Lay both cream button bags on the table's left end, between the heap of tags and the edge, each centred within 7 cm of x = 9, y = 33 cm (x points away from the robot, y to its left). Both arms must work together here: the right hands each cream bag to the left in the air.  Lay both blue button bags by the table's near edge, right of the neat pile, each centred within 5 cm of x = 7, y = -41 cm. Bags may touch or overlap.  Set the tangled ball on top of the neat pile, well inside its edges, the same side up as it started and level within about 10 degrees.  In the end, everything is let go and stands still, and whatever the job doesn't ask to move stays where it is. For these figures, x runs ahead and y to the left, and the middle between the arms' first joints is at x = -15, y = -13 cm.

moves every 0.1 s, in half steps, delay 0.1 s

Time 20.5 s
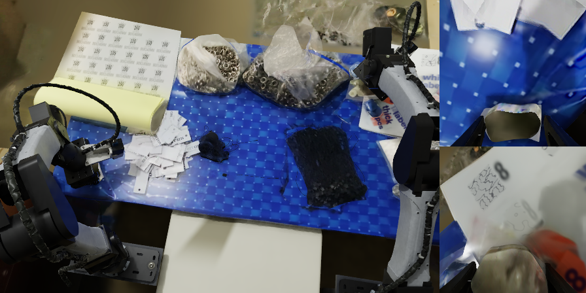C569 R610724386544581538562504422073 L416724320508600504537500407064

hold
hold
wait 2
R500498500500500502460
R500498500500500502460
R500498500500500500460
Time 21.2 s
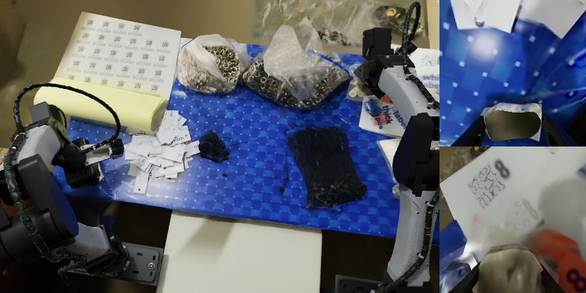C569 R609724386543581539562504422056 L416724320508600504537500407064

R500498500500500500460
R500498500500500500460
R500498500500500500460
R499492494496500500490 L505492491496500496500
R501488490494500501490 L508482483493500495500
R499468488492500501490 L512460480493500495500
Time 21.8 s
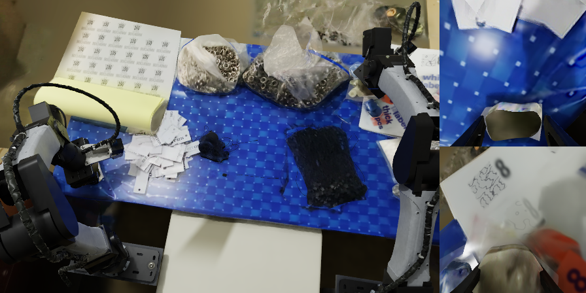C569 R609724386543582538563503422055 L416724320508600503537500407064

R499450490492500501490 L516442480493500493500
R492418499503500510490 L524412495513496492500
R485396506512502517490 L533394506531492490500
R451386480520500530490 L568388510554494480500
R423360459529502541490 L592390515569496472500
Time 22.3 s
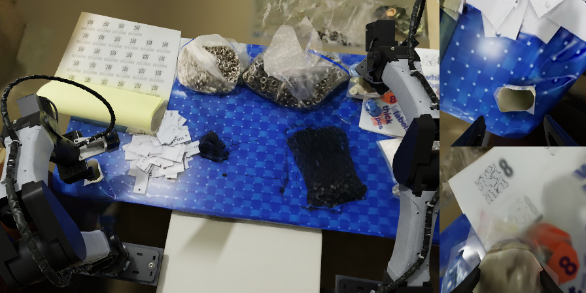C569 R606719384536586535563505423055 L418707321508598518538513409064

R393344428535500558490 L614404511576504461505
R372340422543498573490 L624420506575510453505
R361356416542494584490 L622428506574518447505
R365372415539492590490 L616426508574524445500
R368384421535490591490 L612420509569530439500
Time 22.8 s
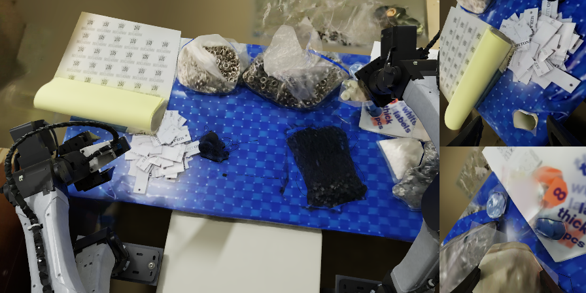C569 R589698366505588547556536426055 L435692321525578557541545421070

R368386425533488593490 L610414507565534436500
R361386434531484593490 L611408505550540430505
R356386439529480593490 L611404501538544427505
R347388448527472591490 L615394501526552428506
R341390452523468590490 L619390498518556429500
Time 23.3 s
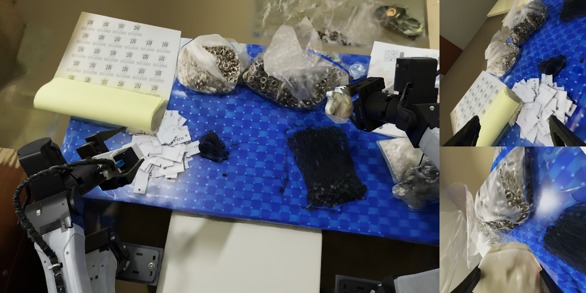C569 R566685349459572556531569434054 L454678321559541569546553429076

R336394455518462586490 L622386496510560434505
R332394455514460583490 L624388493505562439500
R335402453511458573490 L629398501500558450505
R339406453510458565490 L632410509497552458500
R364426460508464549490 L623438518499530474500
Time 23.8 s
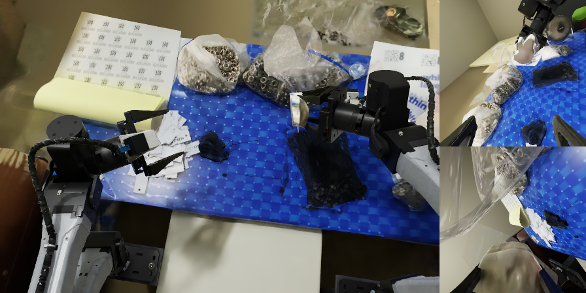C569 R535676340421543544509579440054 L479662321591513539531538413084

R385448465504470538490 L610450529505506487500
R421464475503480524490 L590456526513496492500
R445472480504486516490 L575458521517496494500
R471472489507492511490 L552476518511496495500
R485468496509494509490 L538484512507498495500
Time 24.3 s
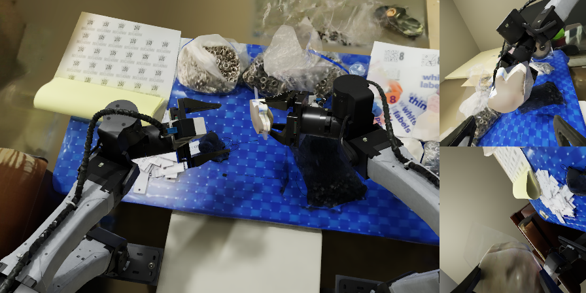C569 R516673334409530529506578438054 L502660323596511524519530407085

R492468497509496509490 L519478506509498495500
R492470499509496507490 L509472507511498493500
R492470499509496507490 L503470506511498493500
R492470499511496507490 L503474506511498495500
R494472499509498507490 L502476504509498495500
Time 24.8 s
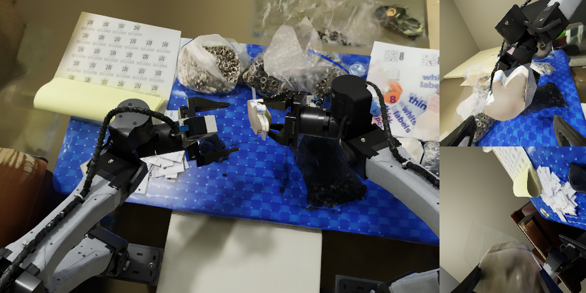C569 R516672334408529528506579439054 L505660323596511524520530407085

R494476499509498505490 L502476504509500495500
R496482498506500503490 L502480502509500495500
R498488498 L502486500505500495500
R502490498 L502492500
R502492500
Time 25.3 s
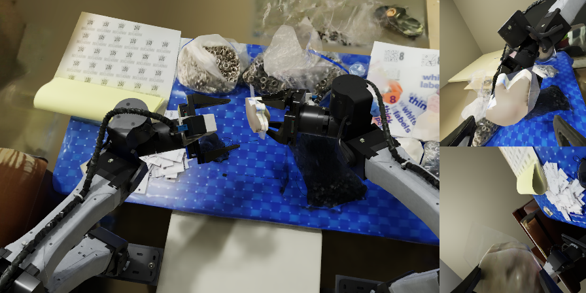C569 R515670334408526528504581441054 L505657324597508525521534408085

R502494500
R502494500
R502494500 L500504500
R502494500 L500504500
hold
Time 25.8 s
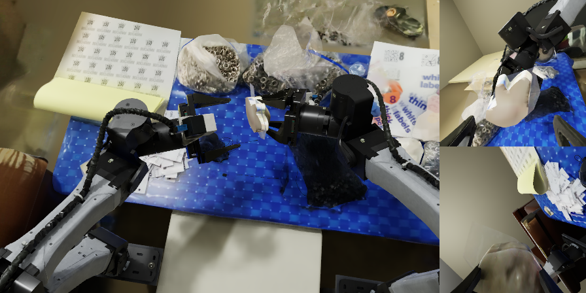C569 R515669334408525529504581442054 L505657324597507525521534408085

L500504500
R502504502 L500504500
R502504502
R502504502
R502504502
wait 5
L518498512502498500500
L535494524506494499500
L556492530506494499500
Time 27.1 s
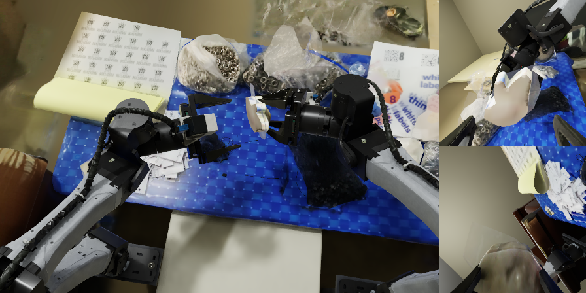C569 R515669334408525529504581442054 L506658324597508524520533408085

L564482531510494497500
L557480523510498497500
L548484516508500497500
L528482513505500495500
L513480509505498495500
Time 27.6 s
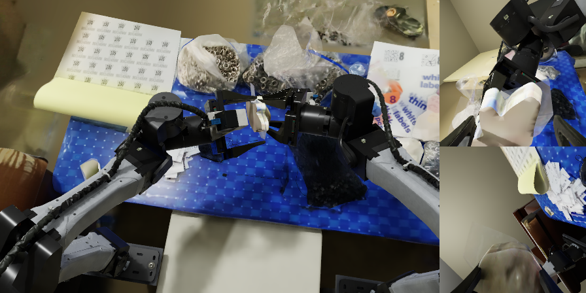C569 R515669334408525529504581442054 L519661327597511523518532407085

L503478508507498495500
L501478506507498495500
L500478504505498495500
L500480504505500495500
L500482502505500495500
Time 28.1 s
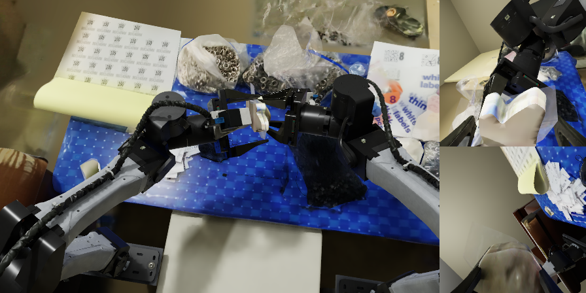C569 R515669334408525529504581442054 L519660328597510524519533408085

L500486502
L500494500
hold
hold
hold
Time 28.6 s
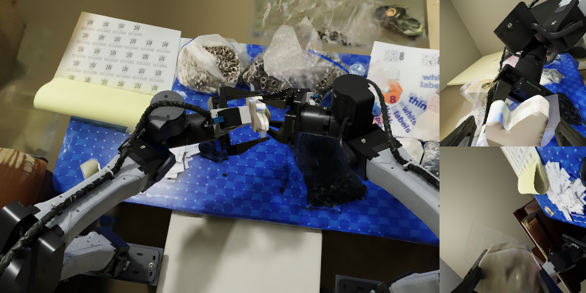C569 R515669334408525529504581442054 L519658328597508524520535408085

hold
L500500500498500502460
L500500500500500502460
L500502500500500502460
L500502500498500502460
L500502500498500502460
